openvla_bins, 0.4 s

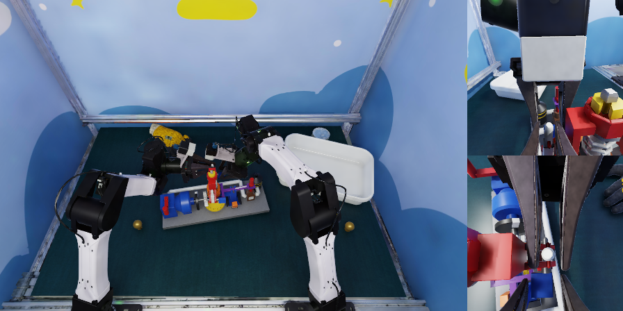R -37 57 908, -64 47 61, 1 -79 62, 32. L -75 37 888, 100 2 -2, -3 81 -58, 16. Camera 883, 0 -64 -77

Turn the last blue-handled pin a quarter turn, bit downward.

128 128 128 128 127 127 83 128 129 127 127 128 129 40
